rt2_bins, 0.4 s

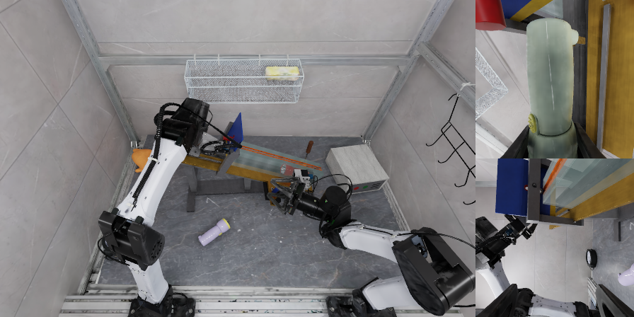R 299 -40 239, 44 90 4, 1 4 -100, 80. L 447 210 317, 67 12 -74, -73 30 -61, 44. Camera -114 72 896, 63 0 -77, -1 -100 0

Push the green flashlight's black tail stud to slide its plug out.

0 128 128 128 128 128 128 34 132 131 124 128 129 129 255
